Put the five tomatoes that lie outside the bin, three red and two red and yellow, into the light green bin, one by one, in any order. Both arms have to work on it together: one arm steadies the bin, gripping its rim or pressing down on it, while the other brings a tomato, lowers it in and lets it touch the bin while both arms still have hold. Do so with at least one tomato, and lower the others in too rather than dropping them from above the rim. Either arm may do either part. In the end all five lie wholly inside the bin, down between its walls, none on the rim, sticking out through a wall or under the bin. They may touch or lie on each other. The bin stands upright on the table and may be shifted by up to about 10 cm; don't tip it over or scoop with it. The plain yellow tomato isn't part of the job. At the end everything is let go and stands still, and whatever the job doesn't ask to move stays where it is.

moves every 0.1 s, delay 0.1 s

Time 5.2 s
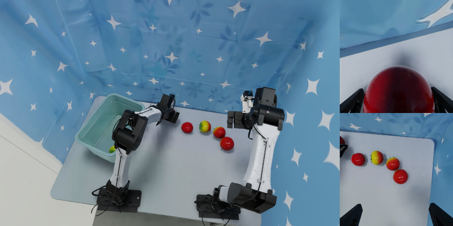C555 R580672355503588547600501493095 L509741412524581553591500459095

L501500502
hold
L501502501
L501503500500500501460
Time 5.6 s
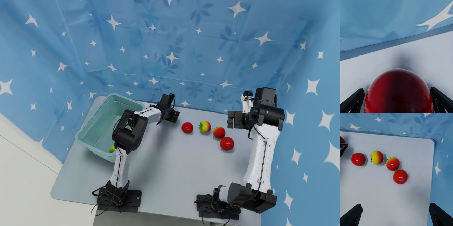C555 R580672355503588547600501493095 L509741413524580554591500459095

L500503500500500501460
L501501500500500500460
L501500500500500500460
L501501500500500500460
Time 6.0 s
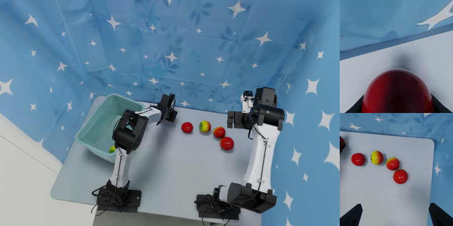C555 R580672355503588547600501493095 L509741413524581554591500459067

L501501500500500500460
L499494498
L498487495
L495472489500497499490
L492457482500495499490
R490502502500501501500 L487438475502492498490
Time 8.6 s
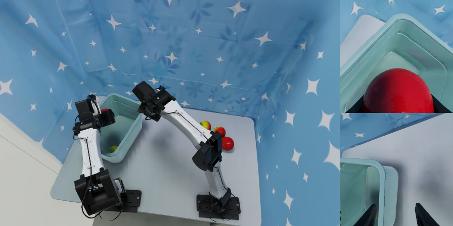C555 R480691380482587546588535467055 L431697378506572570595474519067

R482514510500507501500 L502492500506505499490
R495508505501505499500 L505493501504504499490
R499501504502504499500 L505493500504503499490
R501498503502502499500 L503493500504502500490
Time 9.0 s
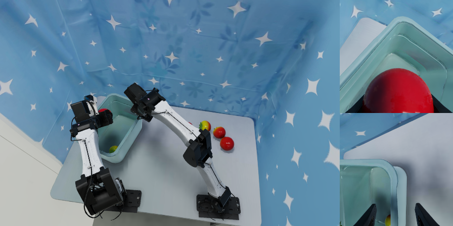C555 R473696382483587546585537462055 L429697378508570571595473516067

R500497502 L503493500503502500490
R500497502 L502493499503502500490
R500497502 L502493499
L501494499
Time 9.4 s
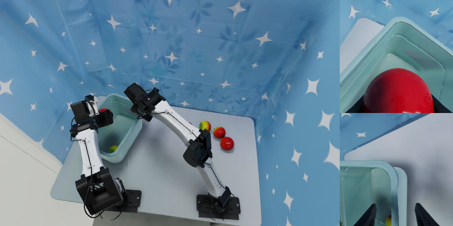C555 R473695383483587547585538462055 L430696378510569572595472514067

L501495500
R501504499
R501503499
hold
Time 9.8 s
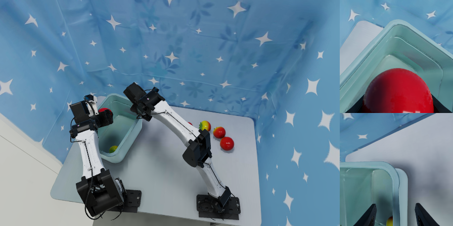C555 R473695383484586548585537462055 L430695378510567573595472513067

hold
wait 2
R497507501
R494513503499500498500
R491526506498500496500
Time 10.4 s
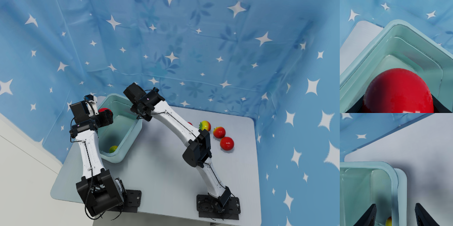C555 R473695383484586548585537462055 L430695378510567573595472512067

R489537509497500494500
R492533508497500494500
R495523507498500495500
R498507504500500498487 L501509502
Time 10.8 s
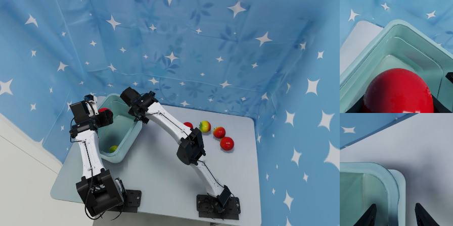C555 R470707385490589544587530460055 L430695378510567573595472512067

R501498502501500499487 L503518505500498500490
R502497500501500500478 L507537509
R501497500501500500485 L509554512499496500490
R501497500501500500480 L510563520499496500490
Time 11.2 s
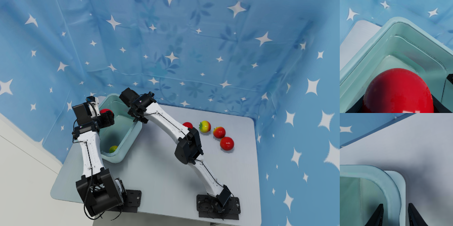C555 R469709386491589544587528460032 L432701379510567573595472512067

R501497500501500500487 L507563529501495501490
R500498500500500500483 L505556541502495503490
R500498500500500500490 L505551548503495504490
R499498500500500501493 L504542547505495504490
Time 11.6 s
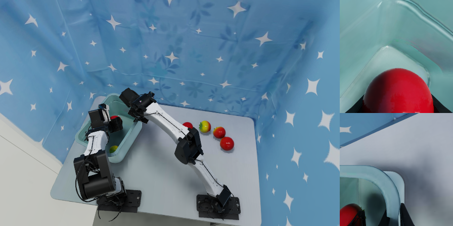C555 R471709386493590544588526461012 L437724386511572568595473514067

R493497502501501505495 L503537542506495504490
R492497503501500505500 L501525532506495503490
R492497503501500505500 L500517525506496503490
R492497503501500505490 L498509518506496502490
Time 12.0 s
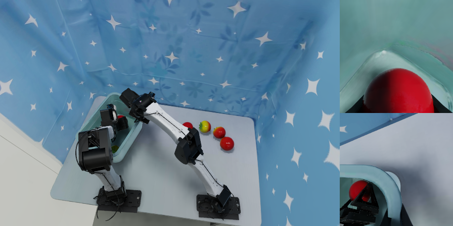C555 R472709385495590544589524461011 L439738397509572569596475514067

R492497503501500505490 L499514509502496501490
R492497503501500505490 L499514502499496500490
R493497503501501505490 L500515497497497499490
R493497503501501505490 L501515494496497499490
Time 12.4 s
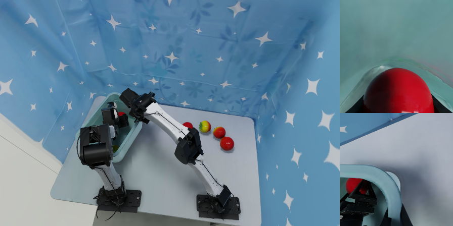C555 R472709385495590544589524460010 L439737402507567574596476512067

R493497503501500504490 L501515493495497499490
R493497503501500504490 L501516492495497499490
R494497503501501504490 L501516492495497499490
R494497503501500504490 L501515491495497499490
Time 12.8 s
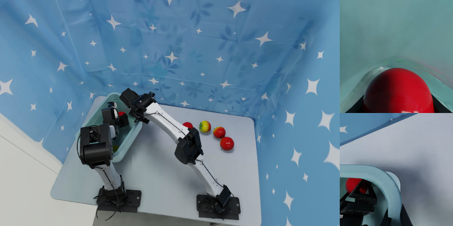C555 R472709386495590544589524460010 L439737403507566575596476513067

R494497503501500504490 L501515490494498499490
R494497502501500504490 L501515490494498498490
R494497502501500504490 L501515490494498498490
R494497502501500504490 L501515490494499498490
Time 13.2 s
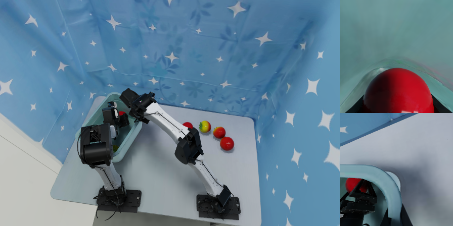C555 R472709386495590544588525460010 L439737403506566575596476513067

R494497502501500504490 L501515489494499498490
R494497502501500504490 L501515489494499498490
R494497502501500503509 L500515488495499500490
R494497502501500503500 L499515487495499502490
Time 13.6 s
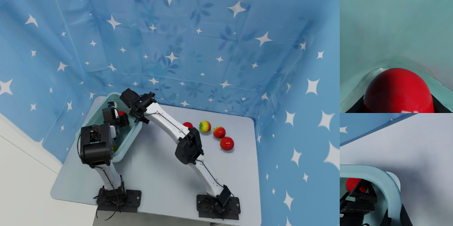C555 R472709386495590544588525460010 L439737403506565576596476513067

R494497502501500503500 L499515486496499504490
R499498501 L499511488497499505490
R502498501 L499509489497500504490
R502498501 L499509490496500503490
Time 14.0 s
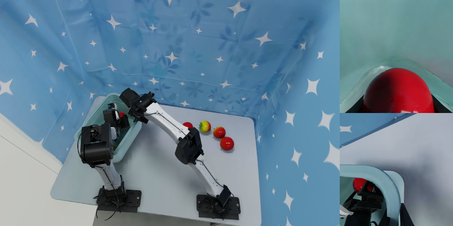C555 R470709386491589544588528461013 L438739402503565576596478515067

R502498501 L499509490496500503490
R502498501 L499509490495500503490
R502498501 L499509490495500503490
R502498501 L499509490495501502490
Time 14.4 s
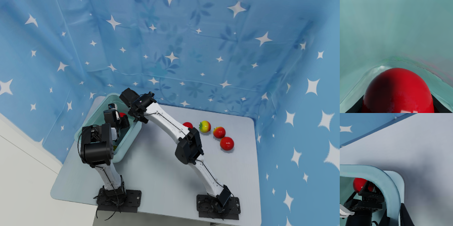C555 R470709386491589544588528461013 L438739402502564576597479515067

R502498500 L499508490495500501490
R502498500 L499507492496500501490
R502498500 L501506493496500500490
R502498500 L501506494497500500490
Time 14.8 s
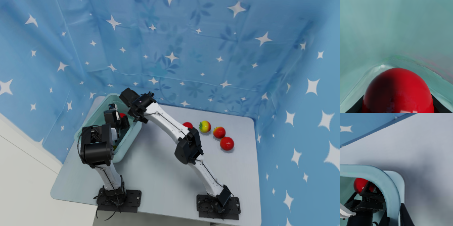C555 R469709386491589544588528461013 L438739401501565576597481514067

R502498500 L501506495497500499490
R502498500 L500506495
R502498500 L501506496
R502499500 L501505496
